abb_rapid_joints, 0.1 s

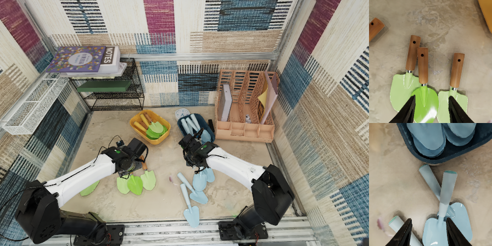R joints 41 87 62 -45 17 40, 286 -121 107, 43 0 -90, -3 -100 -2, 44. L joints -35 81 56 -52 -23 -59, 265 195 104, 39 18 -90, 44 -90 1, 44. Camera -120 -60 882, 64 -1 -77, -3 -100 -1
T_ROB_R: MoveAbsJ [41.0,86.6,62.0,-44.6,16.6,40.0], vmax, fine, tool0;
T_ROB_R: g_MoveTo 44.5;
T_ROB_L: MoveAbsJ [-35.2,80.7,56.1,-51.7,-22.6,-58.5], vmax, fine, tool0;
T_ROB_L: g_MoveTo 44.1;

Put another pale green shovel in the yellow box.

T_ROB_R: MoveAbsJ [42.5,84.6,59.6,-46.8,19.6,44.7], vmax, fine, tool0;
T_ROB_R: g_MoveTo 45.8;
T_ROB_L: MoveAbsJ [-36.5,77.7,53.3,-53.2,-23.7,-60.6], vmax, fine, tool0;
T_ROB_L: g_MoveTo 45.0;
